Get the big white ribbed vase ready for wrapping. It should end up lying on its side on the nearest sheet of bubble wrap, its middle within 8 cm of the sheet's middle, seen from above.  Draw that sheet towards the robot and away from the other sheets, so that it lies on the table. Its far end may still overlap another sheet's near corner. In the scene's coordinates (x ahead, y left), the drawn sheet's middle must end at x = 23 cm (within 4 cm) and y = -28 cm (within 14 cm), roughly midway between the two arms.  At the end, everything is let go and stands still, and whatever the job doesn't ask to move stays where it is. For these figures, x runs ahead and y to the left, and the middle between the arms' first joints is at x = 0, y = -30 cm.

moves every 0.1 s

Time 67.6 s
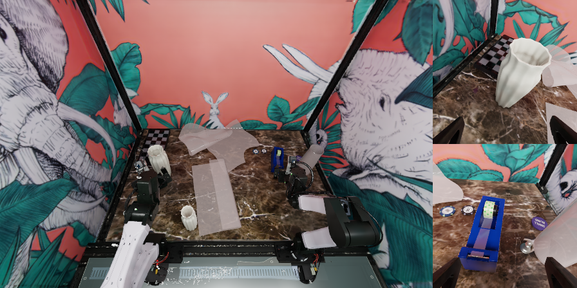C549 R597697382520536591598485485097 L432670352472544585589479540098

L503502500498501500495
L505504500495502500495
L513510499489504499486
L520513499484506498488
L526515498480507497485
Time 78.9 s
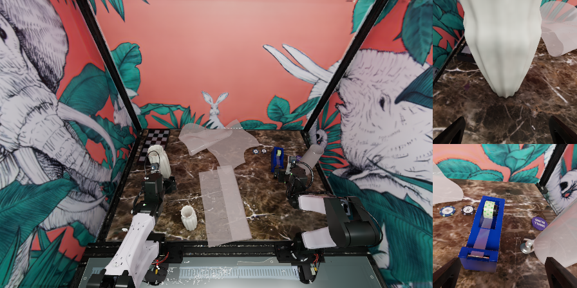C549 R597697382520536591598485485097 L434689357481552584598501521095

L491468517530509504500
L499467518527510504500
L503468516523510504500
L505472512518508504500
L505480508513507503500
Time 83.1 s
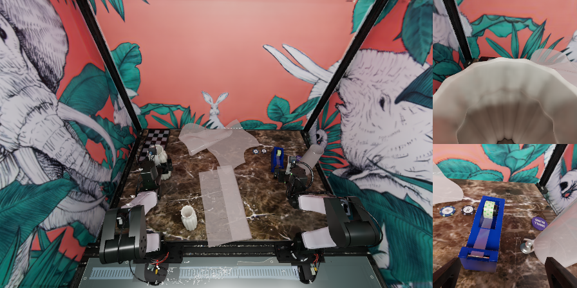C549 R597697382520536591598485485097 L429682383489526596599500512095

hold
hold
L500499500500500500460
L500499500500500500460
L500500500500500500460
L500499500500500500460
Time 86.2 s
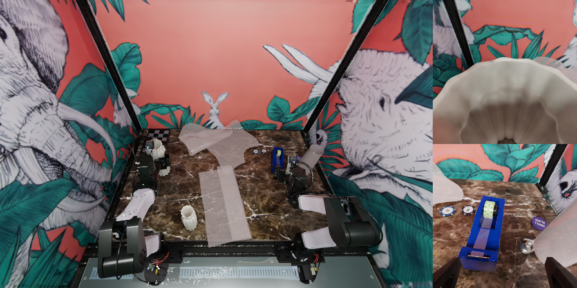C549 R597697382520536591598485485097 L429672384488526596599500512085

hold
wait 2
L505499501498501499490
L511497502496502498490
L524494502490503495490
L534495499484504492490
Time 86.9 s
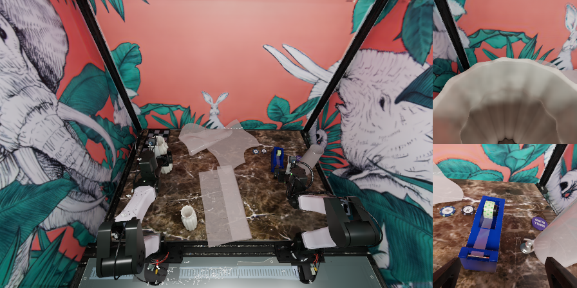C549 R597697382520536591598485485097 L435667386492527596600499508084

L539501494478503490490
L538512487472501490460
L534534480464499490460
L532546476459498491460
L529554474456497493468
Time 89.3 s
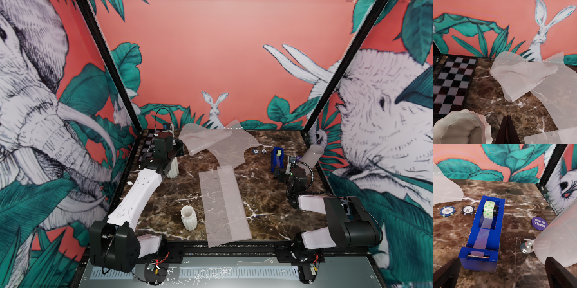C549 R597697382520536591598485485097 L455657386504547588599487502001

L496491494504500502514
L489485482508499504540
L483476472513499506530
L485474477513500506516
L483479477514499506524
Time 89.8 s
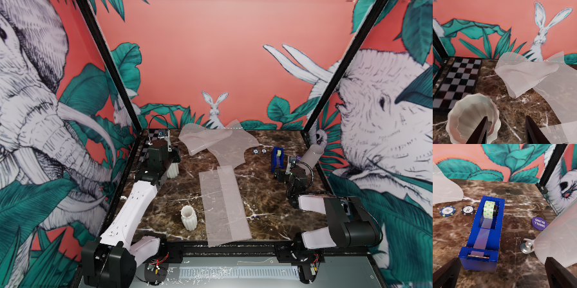C549 R597697382520536591598485485097 L452655378503541591600490501047

L482490475514499507524
L482499474511499506513
L483502475511500506519
L486504479512500505519
L489509482510501504510
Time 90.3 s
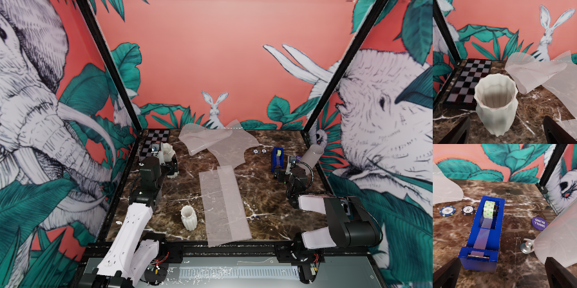C549 R597697382520536591598485485097 L445661367498533594600496503083

L492515487509501504512
L493514492509502503512
L495515494509502503507
L496511498508502503500
L499503502509502502500
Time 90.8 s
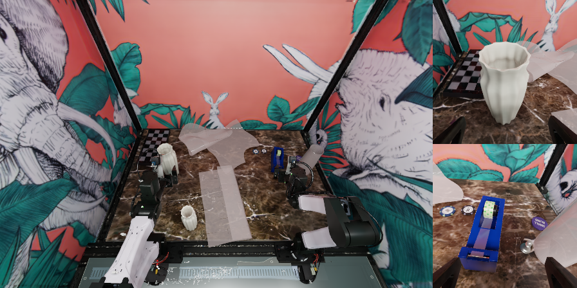C549 R597697382520536591598485485097 L442675362498532595600498503094

L499499505509502502500
L499498505508501502500
L499498505507501502500
L499496504506501502500
L499496504506501502500
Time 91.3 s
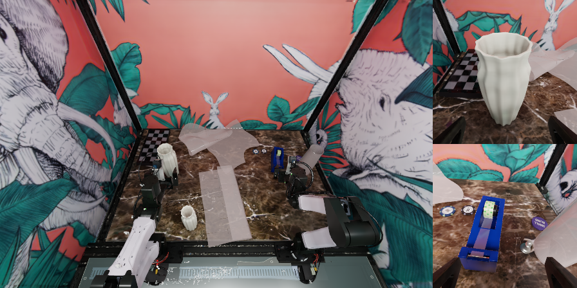C549 R597697382520536591598485485097 L442679363499529596600498502094

L498496504505500502500
L498496504505500502500
L498497504505500502500
L498495504505500502500
L498493503504500501500
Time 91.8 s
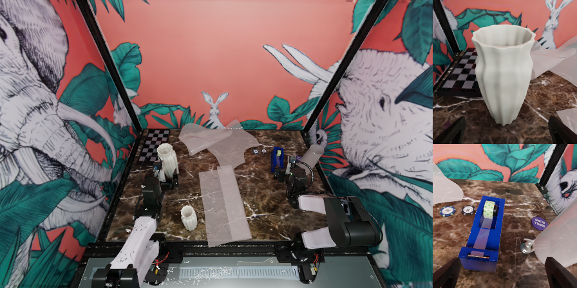C549 R597697382520536591598485485097 L442682364499529596600498502094

L499489503505500501500
L499489502504500501500
L499490502504500501500
L499490502504500501500
L499491502504500501500
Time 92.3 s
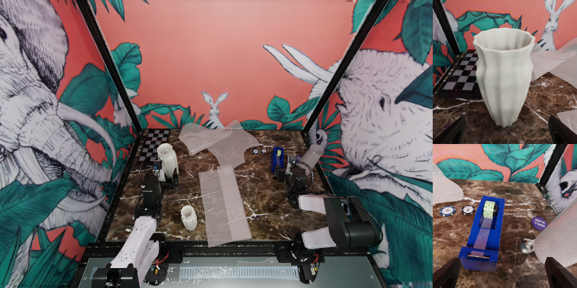C549 R597697382520536591598485485097 L441681364499528596600499502094

L499493501503500501500
L499495501
L500497500
L500498500
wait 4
L500500506
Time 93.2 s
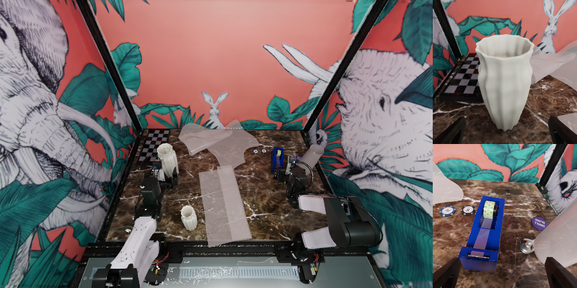C549 R597697382520536591598485485097 L441680364499525597600499502094

L500501512
L499502524
L498500533
L498494528
L499490526505500500500
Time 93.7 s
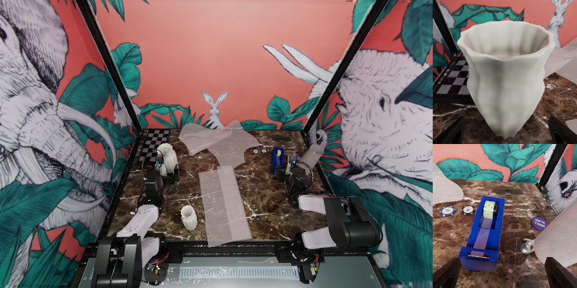C549 R597697382520536591598485485097 L441684372499530595600499502094

L500485525506500500500
L499490526504500500500
L499493523503500500500
L500494518
L500495516
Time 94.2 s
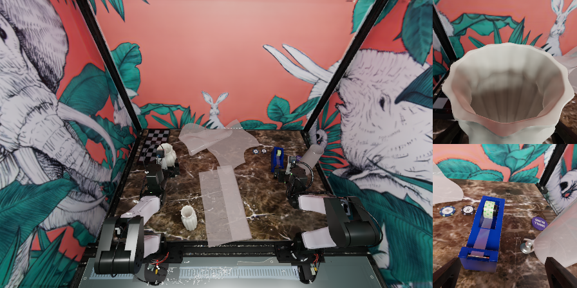C549 R597697382520536591598485485097 L440682380499527596600499502094

L500496514
L500497512
L500497512
L500498512
L500498512
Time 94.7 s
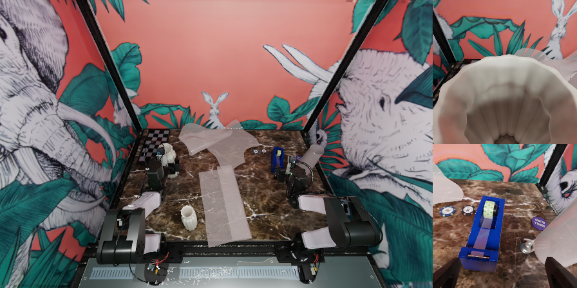C549 R597697382520536591598485485097 L440682384499526597600499502094

L500499508
L500500505
L500500504
L500500504
L500501503
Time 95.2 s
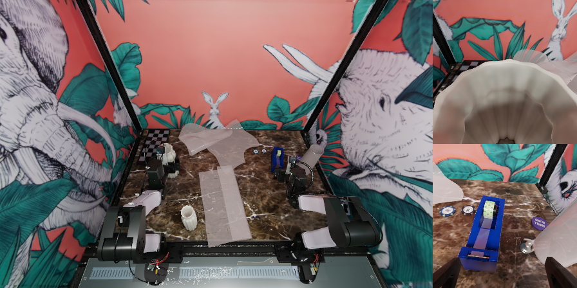C549 R597697382520536591598485485097 L440681385499525597600499502094

L500501503
hold
hold
hold
hold
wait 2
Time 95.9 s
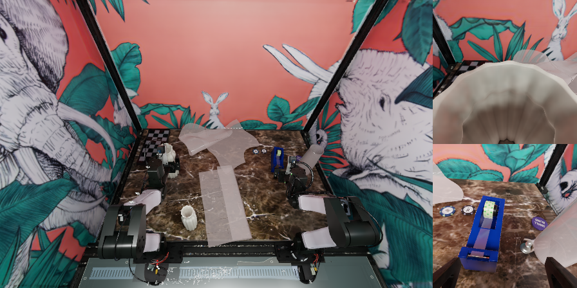C549 R597697382520536591598485485097 L440682386499525597600499502094

L500500500500500500460
L500500500500500500460
L500500499500500500460
L500500500500500500460
L500500500500500500460
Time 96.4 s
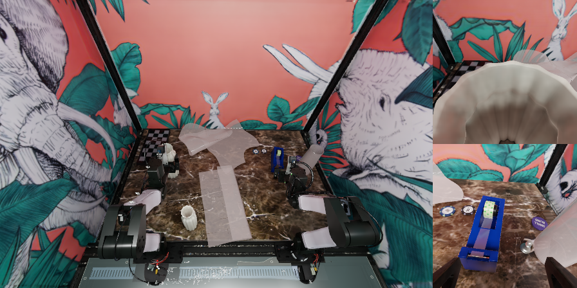C549 R597697382520536591598485485097 L440682386499525597600499502088

L500497500
L500494499
L501483500
L501473499
L502468499
L502466499
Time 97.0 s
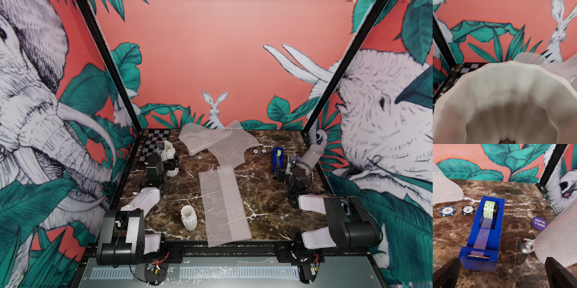C549 R597697382520536591598485485097 L440677386499527596600499502088

L501478498
L500488497
L500493497
L501491498
L501488499503500500490
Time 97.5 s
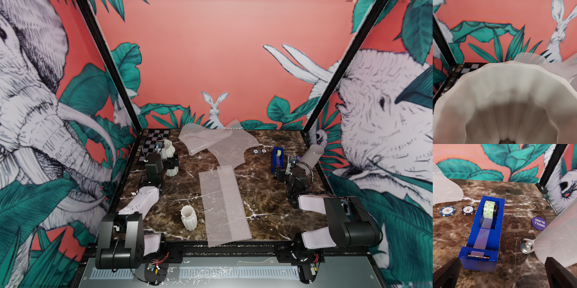C549 R597697382520536591598485485097 L440675386499529596600499502088

L501487499504500500490
L500487499504500500490
L500489500503500500490
L500493501
L500496501
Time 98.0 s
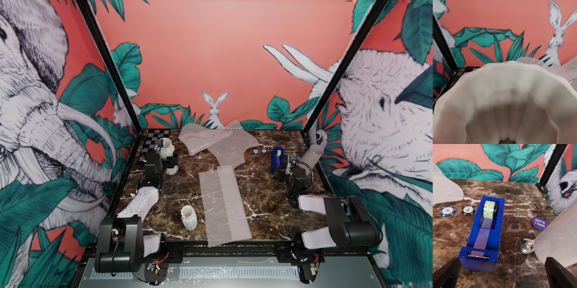C549 R597697382520536591598485485097 L440672386499526597600499502088

hold
hold
hold
L505498500498500499490
L509496501496501498490
L520492501490502494490
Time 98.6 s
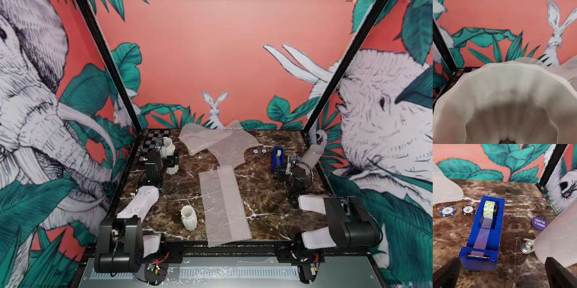C549 R597697382520536591598485485097 L441671386499527596600499501088

L528490500485502491490
L532495496479501490490
L531505490474499490490
L528519484468497491490
L526529482465496492490
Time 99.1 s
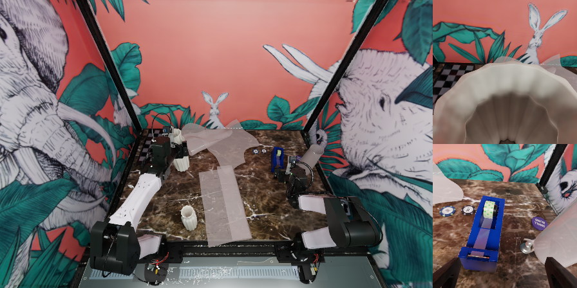C549 R597697382520536591598485485097 L456658387508542590599487497088

L524537480462496493490
L523541477462496494490
L522541474462497496490
L523540471463497496490
L523540469463497497490
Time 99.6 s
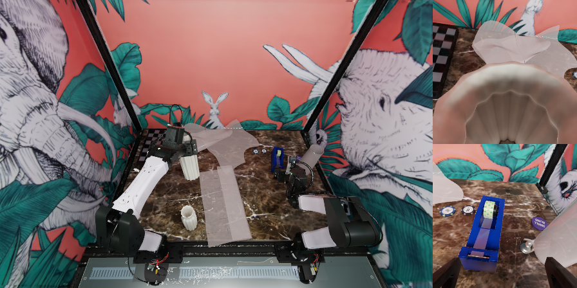C549 R597697382520536591598485485097 L467662383513570571598479503088

L524541466463498498490
L525543464463498499490
L524543462463499499490
L524545459463499500490
L523546457463499501490
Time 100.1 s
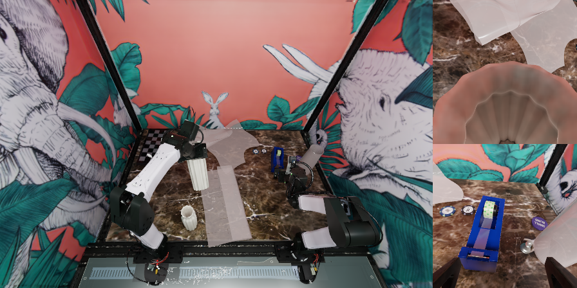C549 R597697382520536591598485485097 L479671375517589543597478509088

L522547454464499503490
L522548453464499504490
L514540459470498505490
L512539460472498506490
L511539459472498507490
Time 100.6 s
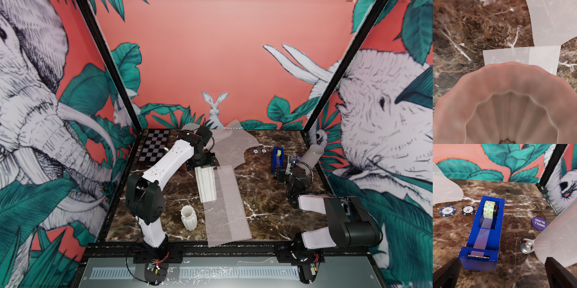C549 R597697382520536591598485485097 L488682366516597517597482513088

L511538460474498507490
L509539461475498509490
L505536462477498509490
L502533464478498510490
L500531466479498509490
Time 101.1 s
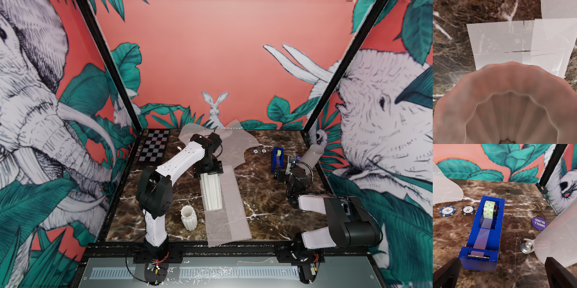C549 R597697382520536591598485485097 L495691359512599501598487515088

L497528467481498509490
L495523470483498509490
L494521471484498509490
L492522470483498509490
L492523470483498509490
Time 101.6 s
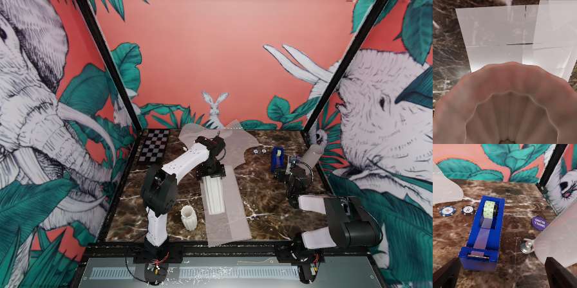C549 R597697382520536591598485485097 L497694357511599496598490516088

L492523470483498510490
L491523469483499510490
L490521470484499510490
L489518472485499509490
L487516473485498509490
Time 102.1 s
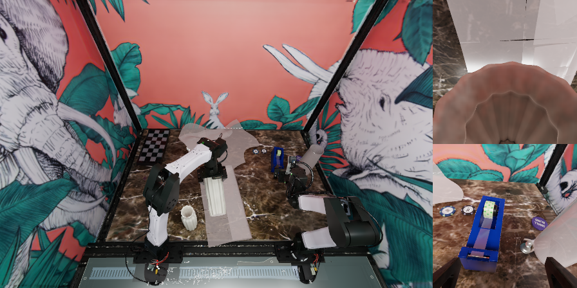C549 R597697382520536591598485485097 L499697356510599494598491516088

L487516474485498509490
L487516474486499509490
L487516474486499509490
L487513476487499508490
L489508480490499506490
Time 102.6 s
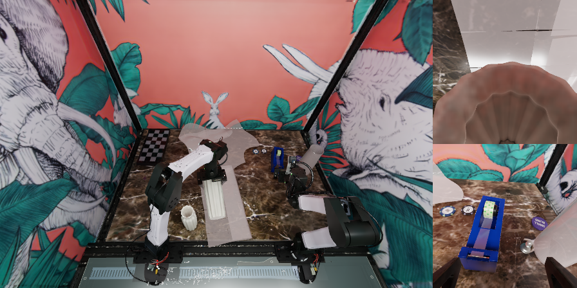C549 R597697382520536591598485485097 L497700352505599486598497517088

L491503486493499504490
L494500491496500503490
L497500495
L498500498
hold
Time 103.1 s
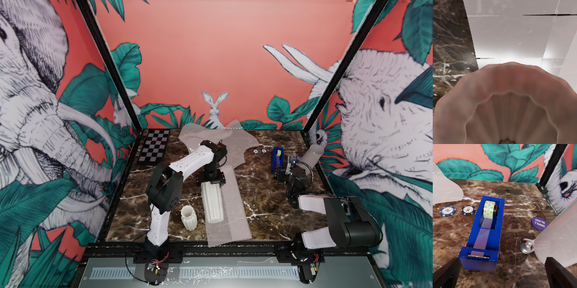C549 R597697382520536591598485485097 L496700349502598481598501518088

hold
hold
L502509501
L504518502
L504525502
L505527505
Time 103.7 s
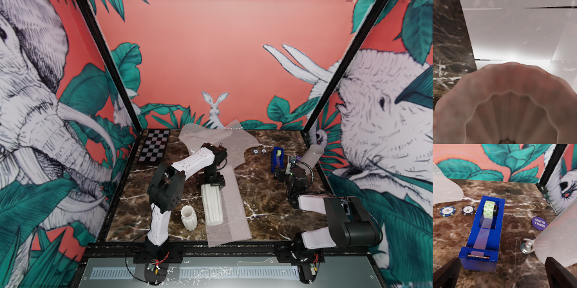C549 R597697382520536591598485485097 L495706347500598478598504517088

L505522507503500498490
L506518509504500497490
L506513509504500497490
L505510508504500497490
L505506507503500498514
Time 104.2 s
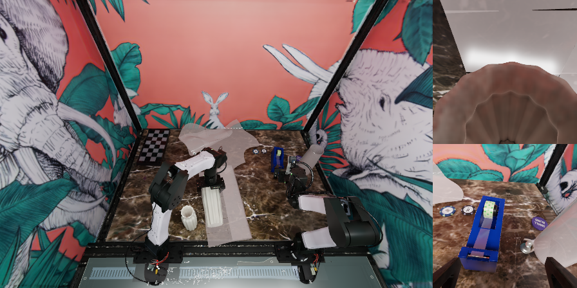C549 R597697382520536591598485485097 L495711347501598479598503517088

L504503506503500498510
L504502506502500498509
L504501506
L503501506
L503502506
